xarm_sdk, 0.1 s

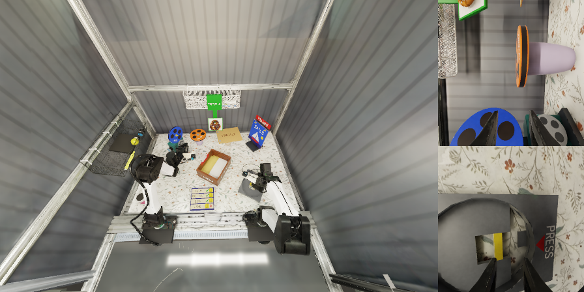R 217 -297 69, 39 12 -92, 83 -48 29, 30. L 502 192 131, 93 -36 0, 0 0 -100, 34. Camera -135 -67 901, 63 1 -78, -2 -100 -2
right.set_servo_cartesian([217.5, -297.0, 69.0, 162.5, -16.4, 65.0])
right.set_gripper_position(272)
left.set_servo_cartesian([501.6, 191.8, 131.0, -90.1, 0.1, -111.3])
left.set_gripper_position(305)

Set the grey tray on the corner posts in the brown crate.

right.set_servo_cartesian([212.7, -295.3, 65.6, 163.4, -16.7, 65.1])
right.set_gripper_position(268)
left.set_servo_cartesian([501.6, 191.9, 130.8, -90.2, 0.1, -111.2])
left.set_gripper_position(308)
